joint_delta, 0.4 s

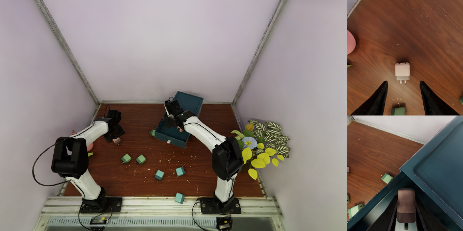R joints 33 105 90 -37 7 8, 424 -42 193, 59 24 -77, 39 -92 1, 28. L joints -6 102 70 -42 -14 -44, 376 314 77, 27 22 -94, 66 -75 2, 64. Camera -113 -58 898, 63 0 -77, 1 -100 1

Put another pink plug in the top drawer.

R500498494503498501513 L501510495502499491501
